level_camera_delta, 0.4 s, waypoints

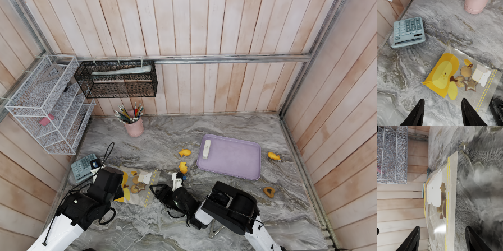R -162 855 343, -82 25 51, 28 96 -3, 57. L -307 713 305, -25 74 62, 92 0 38, 48. Camera 894, -1 77 64, 100 2 0

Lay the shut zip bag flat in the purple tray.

R477510506498502497501 L500500500500500500501
